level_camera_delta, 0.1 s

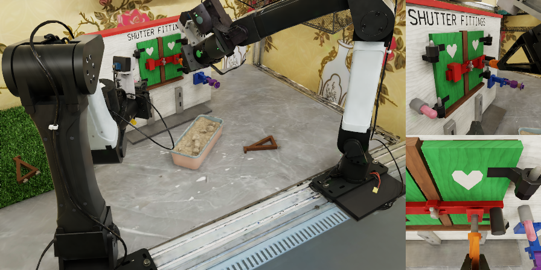R -47 340 859, -52 53 67, 79 0 62, 7. L -149 350 733, 30 -10 95, 95 1 -30, 0. Camera 545, 0 56 83, 100 0 0

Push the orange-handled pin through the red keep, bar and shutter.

R498500503500500500493 L500500500
